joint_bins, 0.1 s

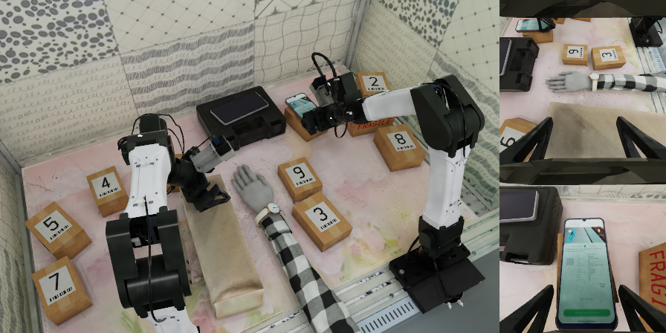R joints 3 110 66 -1 -1 0, 497 -281 69, 69 4 -73, 6 -100 0, 91. L joints -14 98 82 -62 42 71, 317 113 188, -1 -69 -72, -100 0 2, 91. Camera -186 270 909, 56 -27 -78, -43 -90 0

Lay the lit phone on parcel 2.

128 128 128 128 128 128 255 128 128 128 128 128 128 255
